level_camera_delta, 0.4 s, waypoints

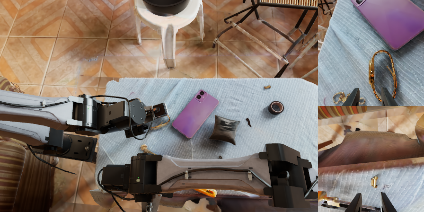R -56 685 29, 3 100 -1, -98 3 18, 27. L -85 665 226, 49 80 34, 23 26 -94, 31. Camera 718, -7 93 36, 100 8 0

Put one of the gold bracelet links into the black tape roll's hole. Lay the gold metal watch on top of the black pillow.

R493519497501502501499 L523522511500500497499
